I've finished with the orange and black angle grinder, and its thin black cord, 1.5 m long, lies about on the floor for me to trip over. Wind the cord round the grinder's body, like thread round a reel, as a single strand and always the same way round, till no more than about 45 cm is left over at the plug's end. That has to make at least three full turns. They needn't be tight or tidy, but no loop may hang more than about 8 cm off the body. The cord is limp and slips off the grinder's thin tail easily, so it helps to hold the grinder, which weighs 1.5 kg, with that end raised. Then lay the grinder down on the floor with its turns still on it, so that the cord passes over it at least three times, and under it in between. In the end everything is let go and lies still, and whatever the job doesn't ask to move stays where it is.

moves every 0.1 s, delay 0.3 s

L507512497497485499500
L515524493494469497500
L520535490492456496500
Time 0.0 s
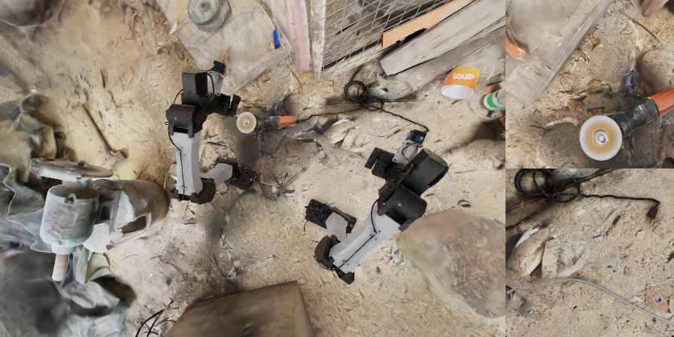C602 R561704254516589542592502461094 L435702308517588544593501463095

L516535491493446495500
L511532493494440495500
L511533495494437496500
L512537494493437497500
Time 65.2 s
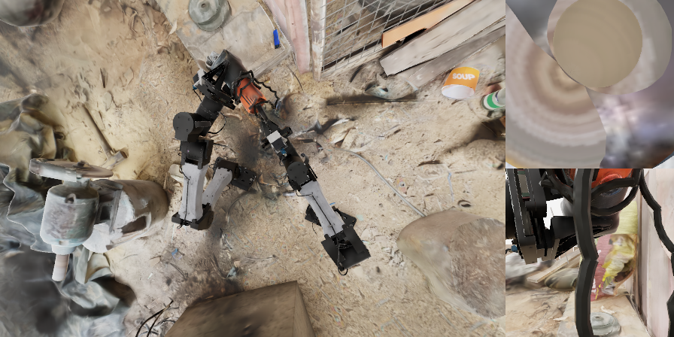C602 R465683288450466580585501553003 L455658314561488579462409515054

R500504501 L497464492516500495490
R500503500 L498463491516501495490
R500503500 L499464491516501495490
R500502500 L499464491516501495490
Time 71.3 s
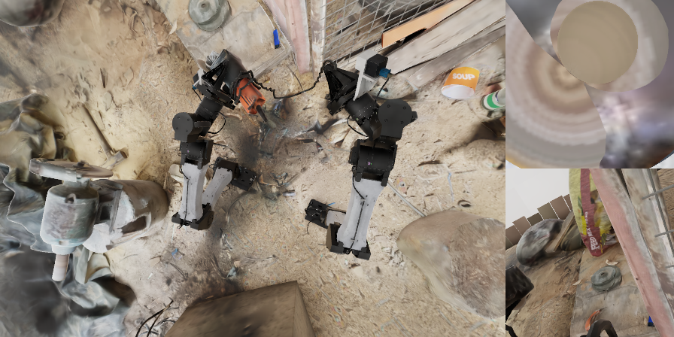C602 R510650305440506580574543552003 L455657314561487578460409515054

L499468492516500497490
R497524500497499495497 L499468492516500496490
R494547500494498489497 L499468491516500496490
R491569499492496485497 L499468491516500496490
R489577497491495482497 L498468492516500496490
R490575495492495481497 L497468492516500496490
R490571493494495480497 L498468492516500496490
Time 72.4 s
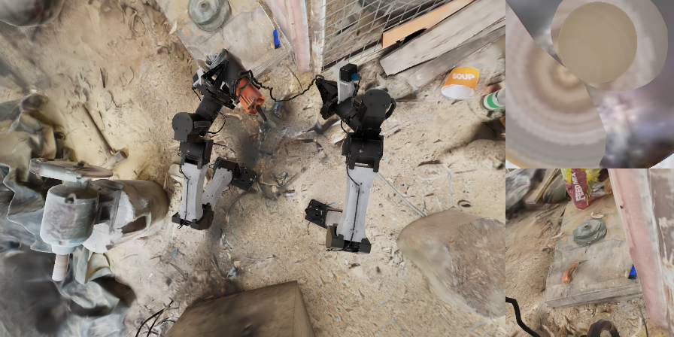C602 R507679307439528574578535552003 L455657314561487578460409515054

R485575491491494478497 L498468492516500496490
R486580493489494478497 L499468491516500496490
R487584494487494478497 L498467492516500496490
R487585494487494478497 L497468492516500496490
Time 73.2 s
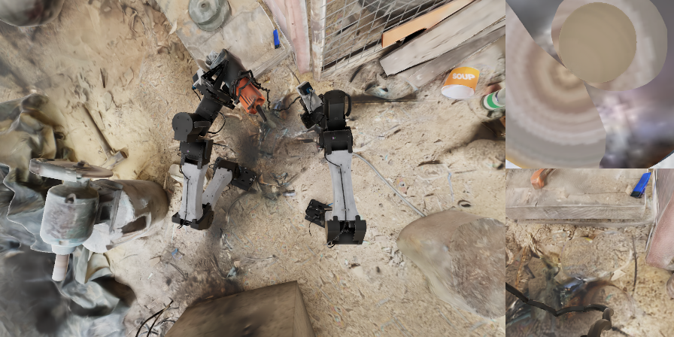C602 R494724304449565556580511560003 L455657314561487578460409515054

R494561496494499489497 L498467492516500496490
R493555497496500492497 L498467492516500496490
R492553498497500495497 L498467492516500496490
R491552498497501496497 L498467492516500496490
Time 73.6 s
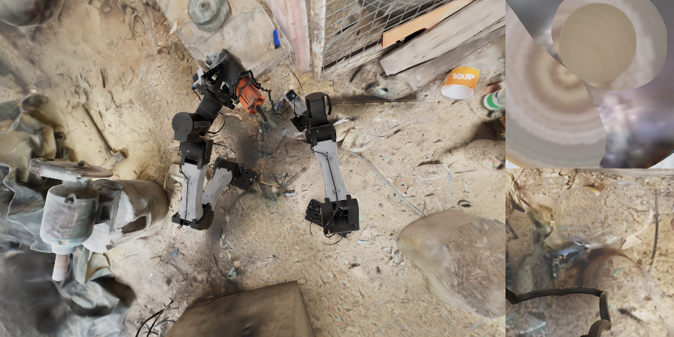C602 R489746302459578546577504563003 L455657314561487578461409515054

R495538498497501497522 L498467492516500496490
R498523497498501498522 L498467492516500496490
R501511497498502499516 L498467492516500496490
R502509495 L498467492516500496490
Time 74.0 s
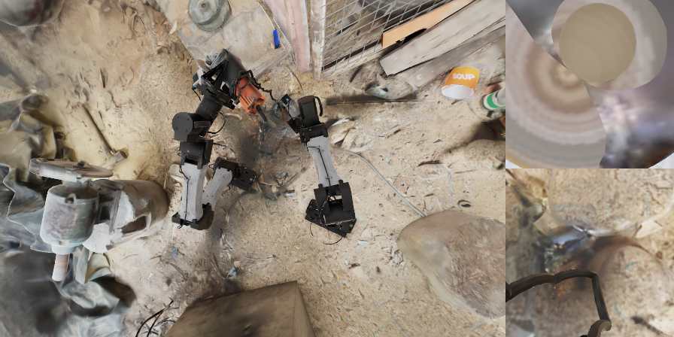C602 R486761302462582544576501564006 L455657314561487578461409515054

R502510493496501500500 L498467492516500496490
R502511492496501500500 L498467492516500496490
R501511492496501500520 L498467492516500496490
R501509493497501500520 L498466491516500496490
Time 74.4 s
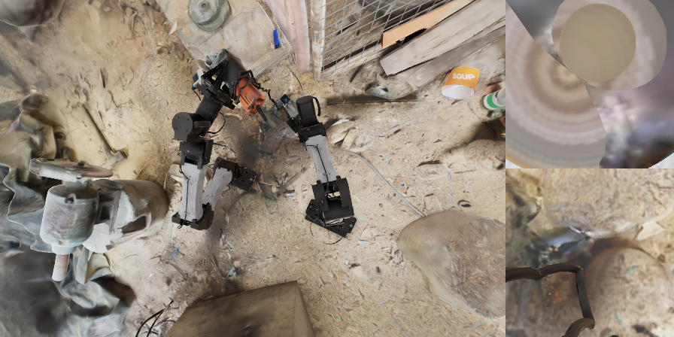C602 R485762303463581545577499564024 L455657314561487578461409515054

R500506496498500500511 L498466491516500496490
R500503498 L498465491517500496490
L497465491517500496490
L498465491517500496490
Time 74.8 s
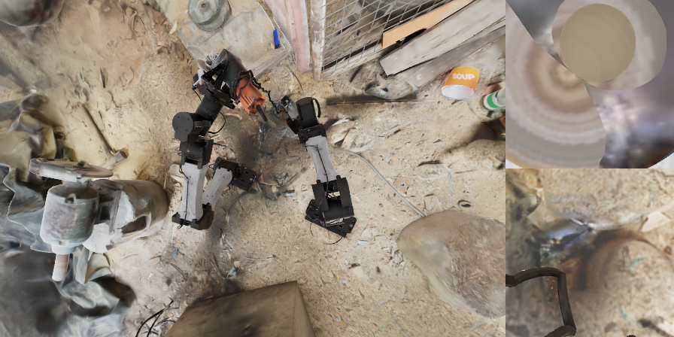C602 R486764302464582543577501563043 L455657314561487578461409515054

R504486492505500505509 L498465491517500496490
R508472485511500509509 L498465491517500496490
R507457482517500515512 L498465491517500496490
R502438491525500519508 L498465491517500496490
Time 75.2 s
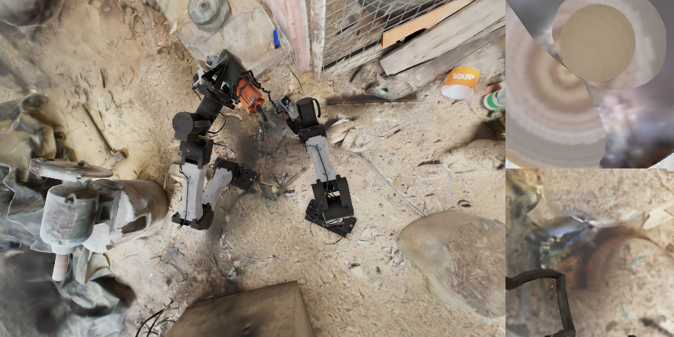C602 R486765301464583543577501563043 L455657314561487578461409516054

R491437503532500524507 L498464490517500496490
R482445506534499526500 L498463491517500496490
R477452507535499528500 L498463491517500496490
R474448510537500529500 L497463491517500496490
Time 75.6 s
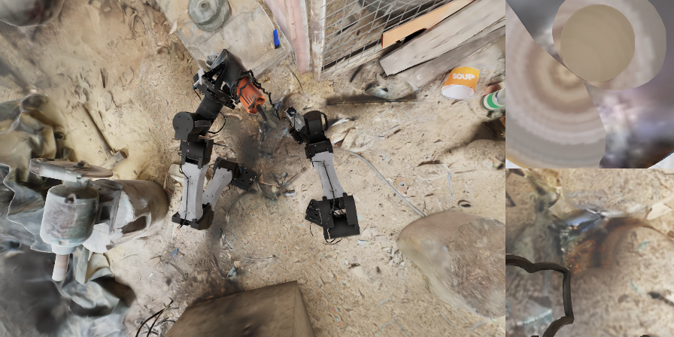C602 R488759293455573552578503563060 L455658314561487578461409516054

R479447513532500523500 L498463490517500496490
R485451514525499516500 L498463490517500496490
R493460513517500509500 L498463490517500496490
R497472508511500505500 L497464491517500496490
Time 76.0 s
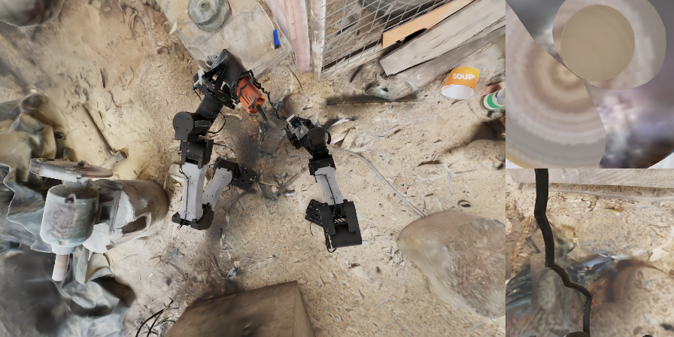C602 R483754291443547568578505563062 L455658314561487578461409516054

R498482504507500503500 L497464491517500496490
R498486503505500502500 L498464490517500496490
R499489502504499502500 L498464490517500496490
R499492501 L498464490517500496490
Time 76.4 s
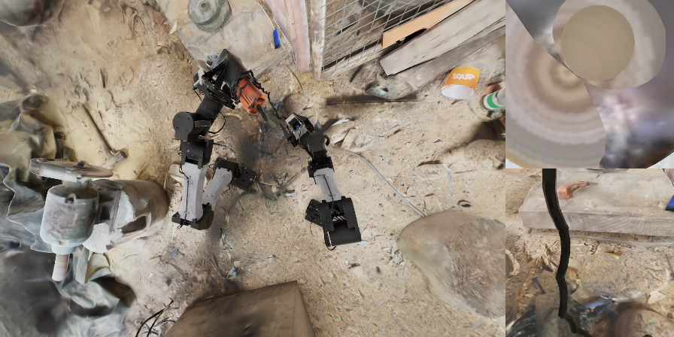C602 R481746294440532573578503563062 L455658314561487578461409516054

R499495501 L498464491517500496490
R500497501 L498464491517500496490
R501497501 L498464491517500496490
R501498501 L498464491517500496490
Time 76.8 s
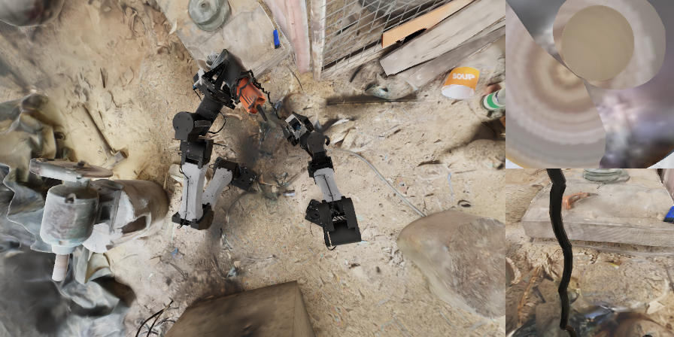C602 R480744294439528574577502564062 L455658314561487578461409516054

R501498501 L498464491517500496490
R501498501 L498464491517500496490
R501498501 L498464491517500496490
R501498501 L498464491517500496490
L497464491517500496490
L498464491517500496490
L498464491517500496490
L498464490517500496490
L497464491517500496490
R486506502503502501516 L498464491517500496490
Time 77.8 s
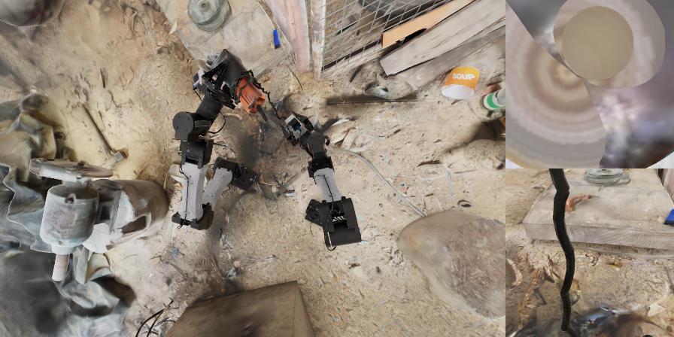C602 R480743294438527574577501564062 L455658314561487578461409516054

R473513504506504503516 L498464490517500496490
R468516514506504504505 L499464490517500496490
R472516524504505504500 L498464491517500496490
R483503531505506504475 L497464491517500496490
R486493532506505504476 L498464491517500496490
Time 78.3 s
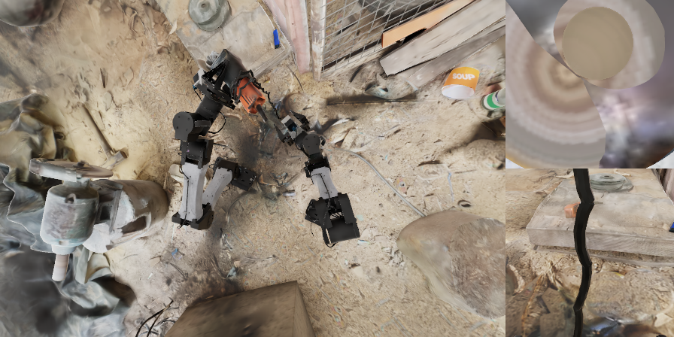C602 R474745294437525574576501565077 L455658314561487578461409516054

R490496519504503502469 L498464490517500496490
R495504509501503501481 L499464490517500496490
R498508502499502500460 L498464491517500496490
R499509501498502500466 L498464491517500496490
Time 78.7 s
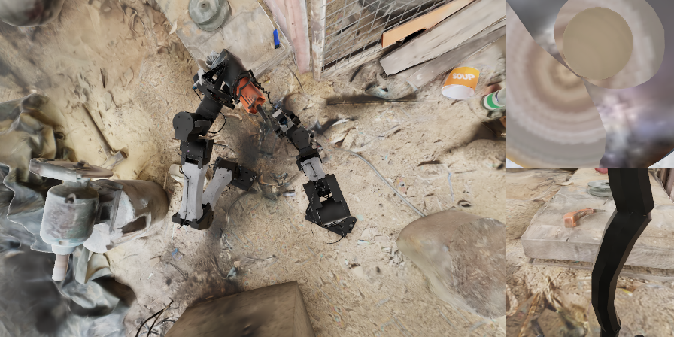C602 R467746303438520576578500563047 L455658314561487579461409516054

R499509501498502500484 L498464491517500496490
R499509501 L498464491517500496490
R499509501 L498464491517500496490
R499509500 L498464491517500496490
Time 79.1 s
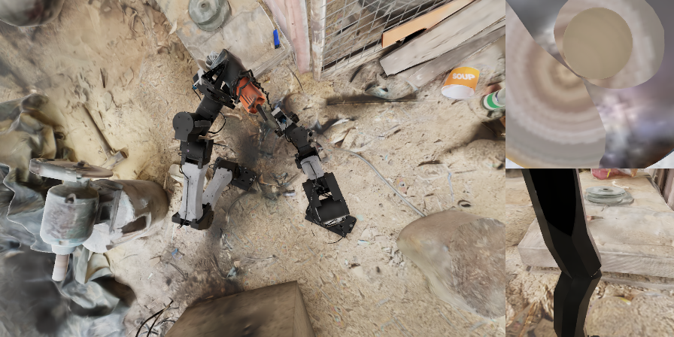C602 R467745304439518577578500562003 L455658314560487579461409516054

R499509500 L498464491517500496490
R499509500 L498464491517500496490
R500508500 L498464491517500496490
R501507500 L498464491517500496490
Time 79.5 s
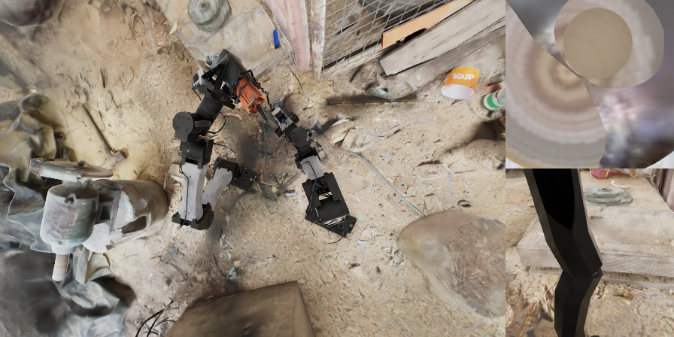C602 R467745304439518577579500562003 L455658314560487579461409516054

R501506499 L498464491516500496490
R500506499 L498464491516500496490
R500506499 L498464491516500496490
R500506499 L498464491516500496490
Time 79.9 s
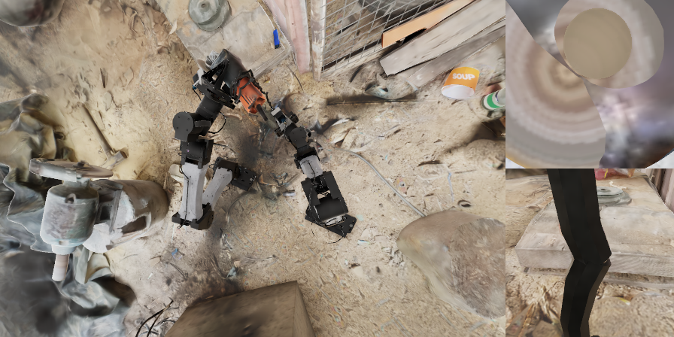C602 R466745304440518578579500561003 L455658314560487579461409515054

R500505499 L498464491516500496490
R500504499 L498464491516500496490
R500504499 L498464491516500496490
R500504499 L498464491516500496490
R500504499 L498464491516500496490
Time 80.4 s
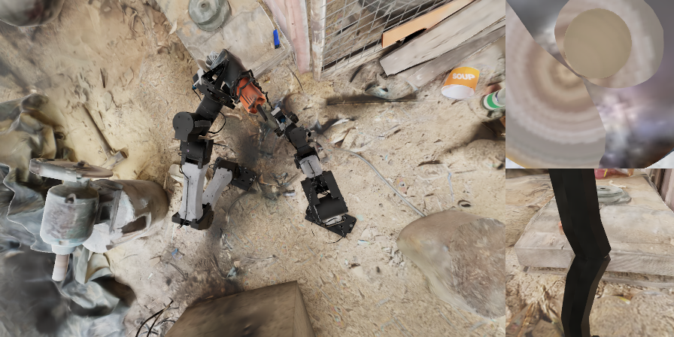C602 R466746304440518578579500561003 L455658314560487579461409515054

R500504499 L498465491517500496490
R500504499 L498465491517500496490
R500503499 L498466492517500496490
R500502499 L498466492516500496490
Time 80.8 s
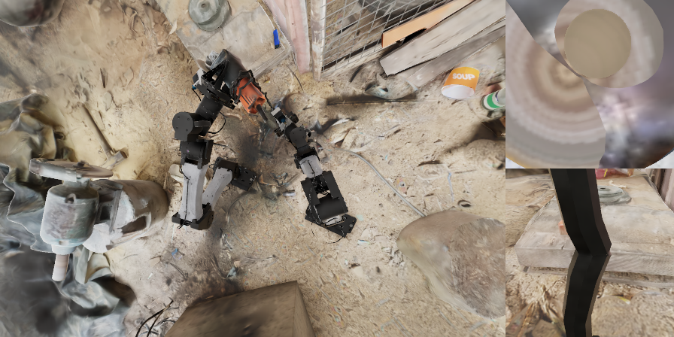C602 R466746304440518578579500561003 L455657314560488579461409515054

L498466492516500496490
L498466492516500496490
L498466492517500496490
L498465492517500496490
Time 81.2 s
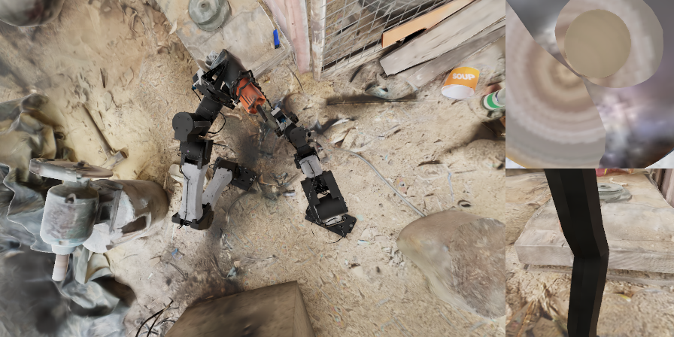C602 R466746304440519578579501561003 L455657314560488579461409515054

L498466492517500496490
R504494494510498487498 L498465492517500496490
R508487489519497475498 L498466492517500496490
R511481484527496465498 L498465492517500496490
R512474481532496460498 L498465492517500496490
R511468483537495458498 L498465492517500497490
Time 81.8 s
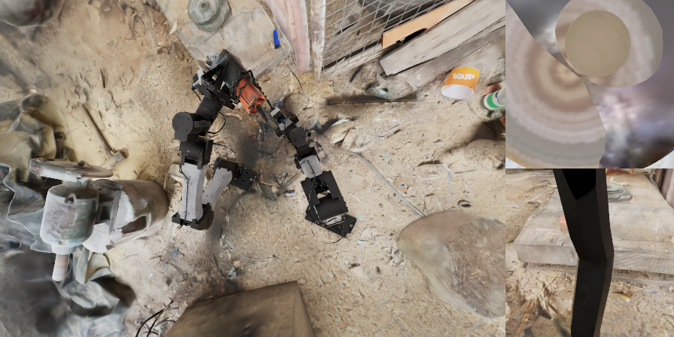C602 R467747304440520578579495562003 L455657314560488579461409515054

R510463485539495458498 L498465491518500497490
R511452484540496459498 L499465491518500498490
R511443481539497460498 L499466491519500499490
R510427477537500462498 L498466491520499500490
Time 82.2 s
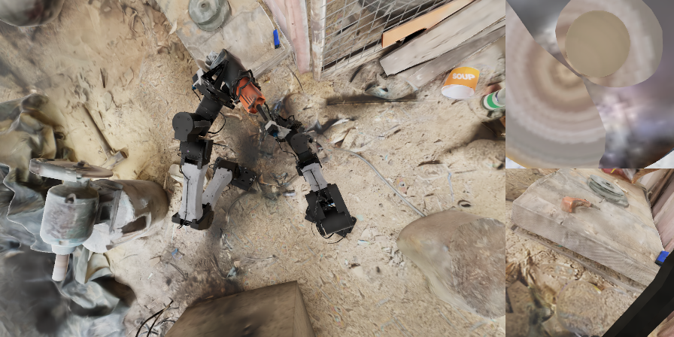C602 R470745298444524579565454560003 L455657314560488579461409515054

R509418475535503465498 L499466491521499501490
R509417474533506466498 L499466491521499502490
R511419476530508466498 L499466491521499503490
R509417479527509471498 L499466491522499503490
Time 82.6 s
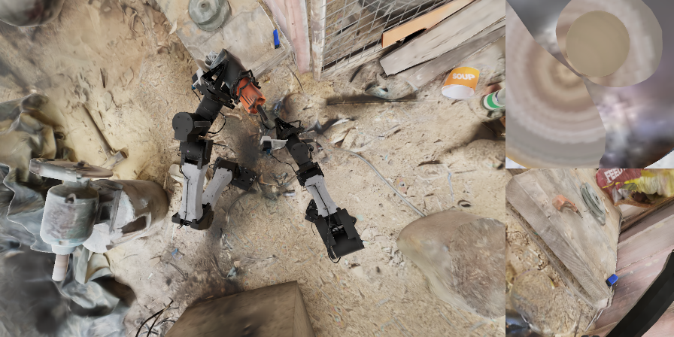C602 R472734292448521583539420545003 L455657314560487579462409514054

R509414480525510476498 L499466491522499503490
R505412481520509485498 L499467491522499503490
R503412482516509493498 L499467491522499504490
R501410482514509499498 L499467492522498504490
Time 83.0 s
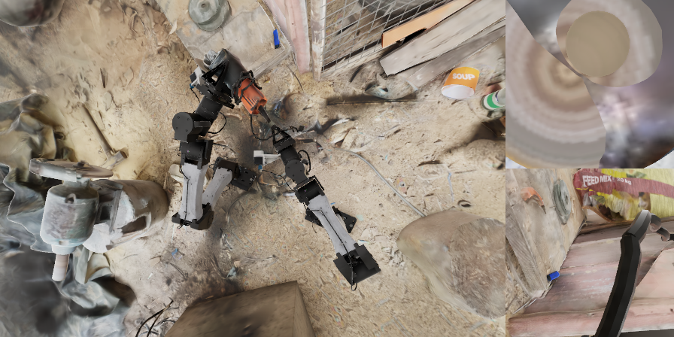C602 R471713282455514588510403521003 L455657314560487579467406510054

R502409481513509503498 L499467491522498504490
R503408479513509505498 L499467492522498504490
R504407480512509506497 L498467492522498504490
R506409485512509506497 L499467492522498504490
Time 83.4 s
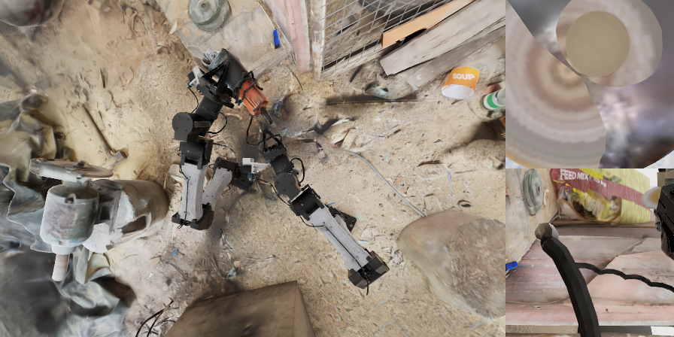C602 R467688276460508591496400507003 L455657314560487579474404504054

R510411489511508506497 L499467492522499504490
R517412496511507506497 L499467491521499503490
R522410501511505506497 L499467492521499502490
R528412507511503507497 L499467492520499501490
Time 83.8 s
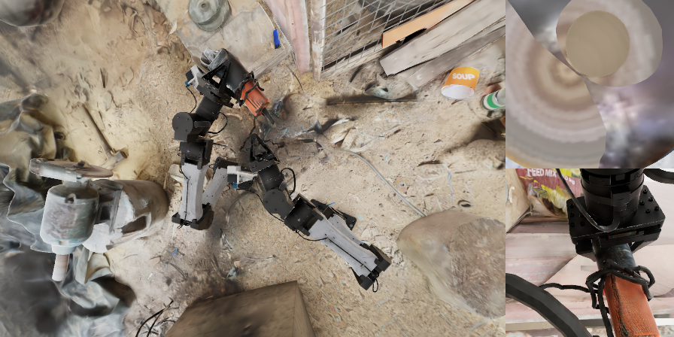C602 R463664270464499593498400498003 L455657314560487579480402499054

R532417511511502506497 L499467492520499501490
R536437517509500505497 L499467492519500500490
R536454521507498504497 L499467492518500499490
R522470528505494503497 L499467492517500498490
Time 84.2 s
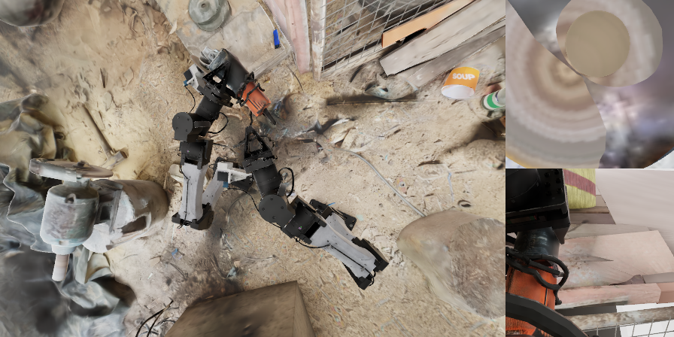C602 R467640273470492595500400491003 L455657314560487579485401495054

R503475531505490504497 L499467492517500497490
R479477528506485505497 L499467492517501497490
R466478523506483507497 L499467492516501497490
R460476516507481510497 L499467492516501496490
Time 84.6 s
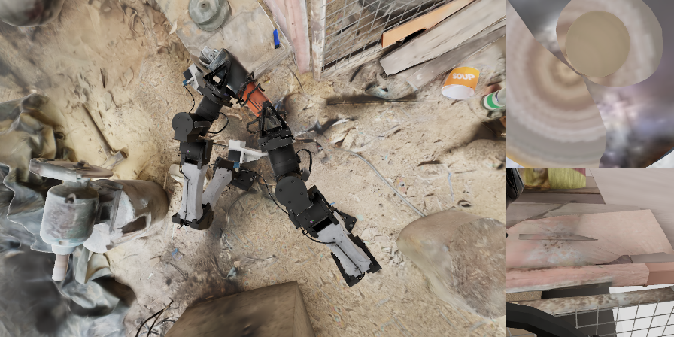C602 R478631283474490596500401490003 L455657314560487579487401493054

R460472511507480513497 L499467491516501496490
R464471513505480518497 L499467492516501495490
R466468517504479521497 L498467492515501494490
R480471524500479528497 L498467492513501492490
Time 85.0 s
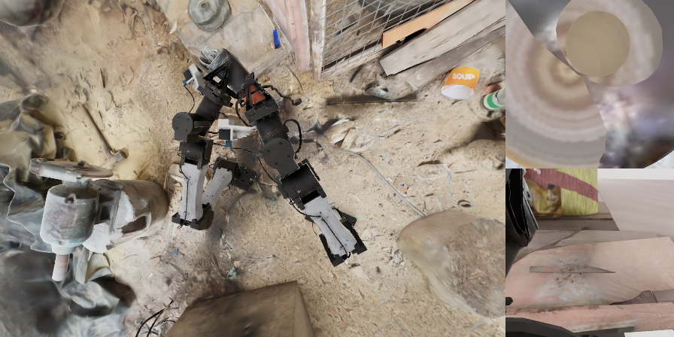C602 R466636298460497592501400497003 L455657314560487579488401493054

R493476529495480532497 L499467492511502489490
R510487527487481537497 L499467491508504485490
R517497524479481540497 L499466491506505482490
R521510520473481541497 L500465490505506480490
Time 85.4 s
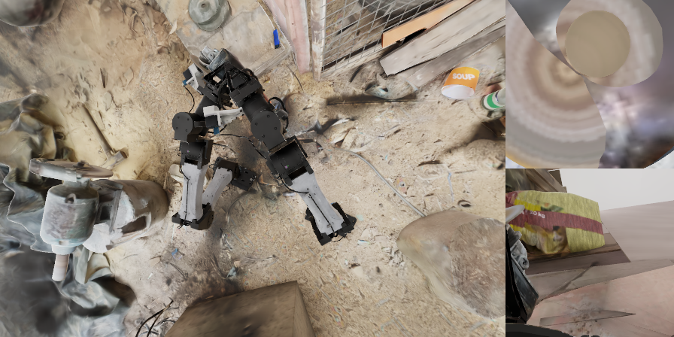C602 R455637306446495584513401503003 L455657314560487579488401493054

R521520520469481540497 L500464490505506479490
R517532517464482538497 L499463490505506479490
R514538511460482535497 L498460490506505478490
R508539504459483531514 L497457490508504478490
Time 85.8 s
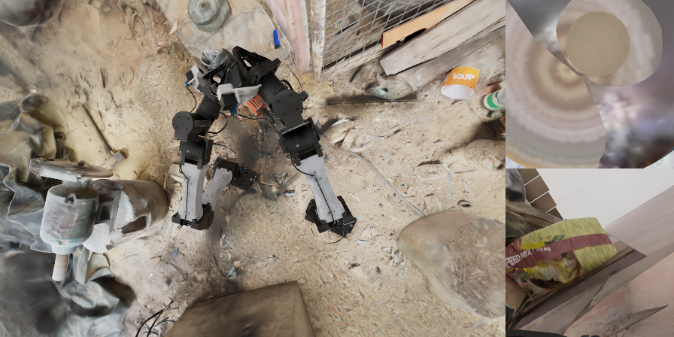C602 R460636315437487577546414523003 L455658314560489579481402500054

R505534498461484530500 L497457491509503480490
R504522492466490525509 L497459491512502485490
R504521490469494520500 L497461491514501489490
R510522488473499510505 L497462492515500491490
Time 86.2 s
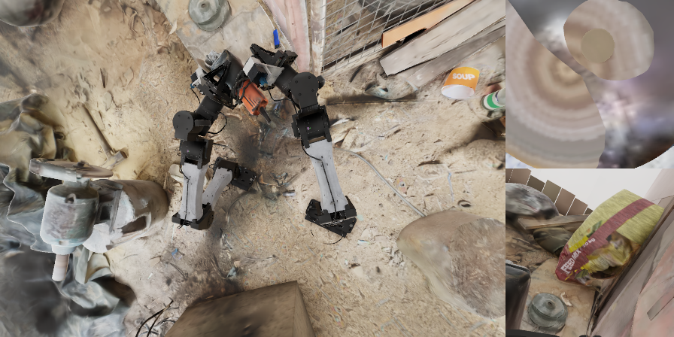C602 R466654323431498572566457562010 L455659314561490578468406512054

R513527485475501502506 L497462492516500493490
R518532481479501492506 L497462492516500493490
R520535477482501485500 L497463492517500494490
R523536473485501481500 L497463492517499495490
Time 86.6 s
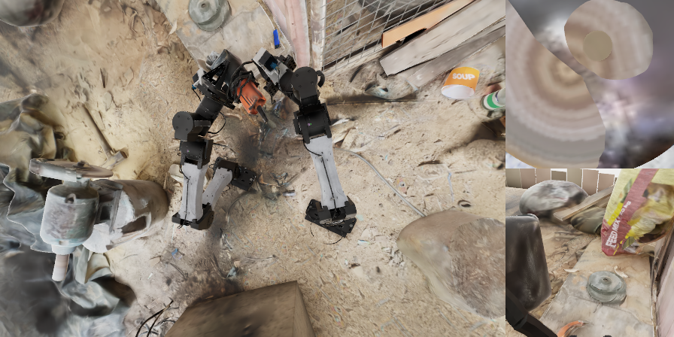C602 R466669322426513566566495575018 L455658314561489578463408516054

R524534472488500480500 L497463492518499495490
R527534467495503486508 L497463492518499495490
R529535462502505492508 L497463491518499496490
R528537460507507496509 L498463491518500496490
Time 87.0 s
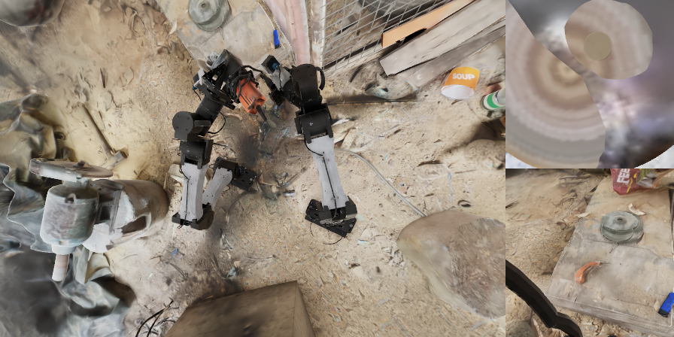C602 R469688317431542559567507574022 L455658314561489578461409517054

R524524470514507500505 L498463491518500496490
R513519489522507505513 L499463490518500496490
R505523501526508509511 L498463490518500496490
R498527511528508512516 L498463491518500496490
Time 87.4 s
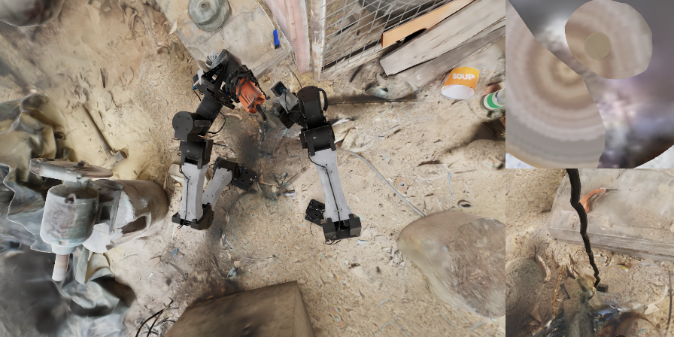C602 R476712301439560552570511570032 L455658314560488579461410517054

R494524517529508513511 L498463491518500496490
R488516520532507515515 L498463491518500496490
R487516522532507515510 L498463491518500496490
R490495521529505513506 L498463491518500496490
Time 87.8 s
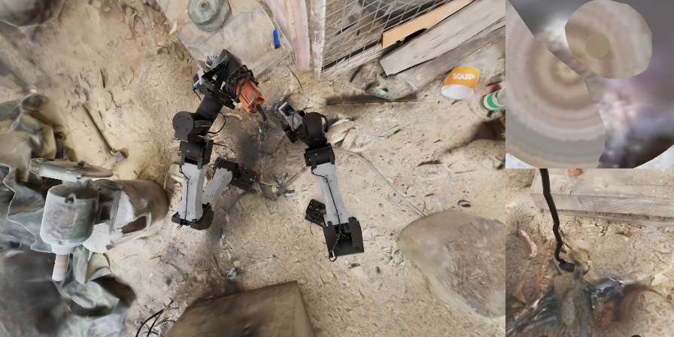C602 R480734294442557558575509566049 L455658314560488579461410517054

R494471520526504511500 L498463491518500496490
R496448521525503509500 L498463491518500496490
R497449517521501507500 L498463491518500496490
R497461511516501505500 L498463491518500496490
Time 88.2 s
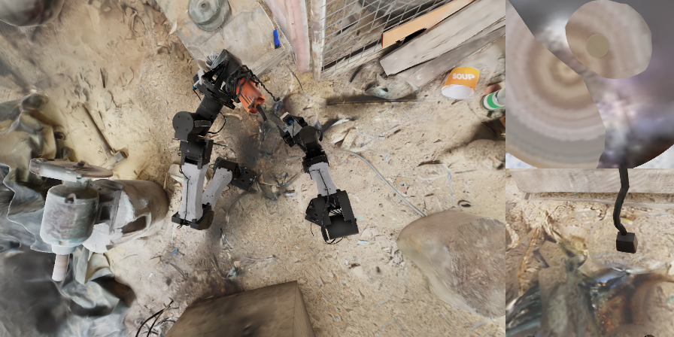C602 R477756294442547567578508562064 L455658314560488579461410517054

R498466508513500505500 L498463491518500496490
R498468508512500505500 L498463491518500496490
R498471506511500504500 L498463491518500496490
R499476505509500503500 L498463491518500496490
